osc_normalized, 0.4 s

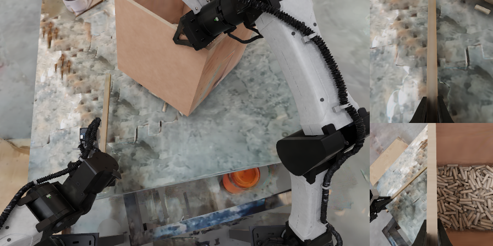R 423 -25 292, 23 61 -76, 75 -61 -27, 10. L 224 188 68, 67 1 -74, 1 -100 -1, 14. Camera 45 -10 741, 37 -4 -93, -4 -100 2

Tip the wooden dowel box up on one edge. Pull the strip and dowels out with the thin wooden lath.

[0.005, -0.003, 0.002, -0.001, 0.002, -0.004, 1.00, -0.001, -0.002, 0.002, 0.000, 0.000, 0.000, 1.00]
